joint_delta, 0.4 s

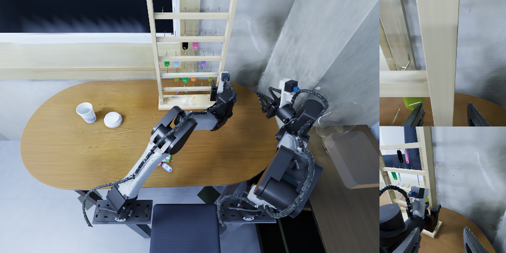R joints -34 75 36 38 -62 0, 360 -295 265, 88 47 -1, 47 -88 -3, 52. L joints -47 146 105 40 -50 0, 532 -156 146, 100 5 -2, 5 -100 -1, 52. Camera -172 5 835, 55 -3 -83, -1 -100 2

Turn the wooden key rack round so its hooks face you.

R500500500500500500499 L500500499500500500460
